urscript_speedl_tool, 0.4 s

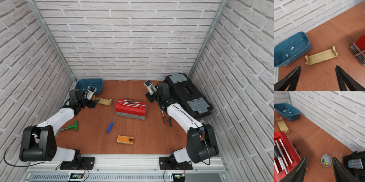R 85 659 542, -43 46 78, 78 -25 58, 58. L -321 730 533, 27 58 77, 85 24 -48, 72. Camera 886, 0 77 64, 100 -1 0

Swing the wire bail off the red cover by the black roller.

speedl(in_tool([0.071, -0.103, 0.022, 0.55, -0.14, -0.33]), a=5) # right
rq_move(123) # right
speedl(in_tool([0.083, 0.097, -0.049, -0.60, 0.03, 0.33]), a=5) # left
rq_move(55) # left
